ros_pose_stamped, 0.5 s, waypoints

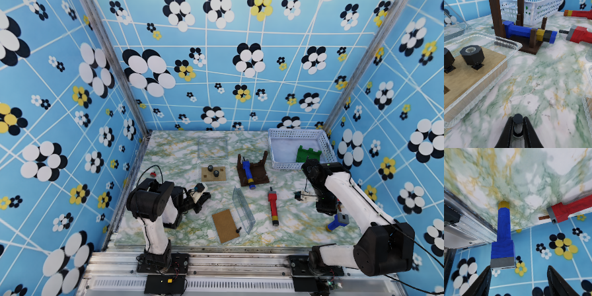R 185 -366 159, -10 -52 -85, 95 -31 8, 62. L 287 143 33, 55 -76 -36, -81 -58 0, 9. Camera -124 65 896, 64 1 -77, 1 -100 0
right_pose: {position: {x: 0.1852, y: -0.3661, z: 0.1589}, orientation: {x: 0.784, y: 0.555, z: -0.198, w: 0.194}}
right_gripper: {position: 0.0619}
left_pose: {position: {x: 0.2867, y: 0.1425, z: 0.0333}, orientation: {x: 0.732, y: -0.377, z: 0.506, w: 0.258}}
left_gripper: {position: 0.0088}

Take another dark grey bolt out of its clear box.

right_pose: {position: {x: 0.1564, y: -0.3816, z: 0.1635}, orientation: {x: 0.760, y: 0.574, z: -0.243, w: 0.185}}
right_gripper: {position: 0.0622}
left_pose: {position: {x: 0.2787, y: 0.1436, z: 0.0269}, orientation: {x: 0.732, y: -0.380, z: 0.501, w: 0.263}}
left_gripper: {position: 0.0000}
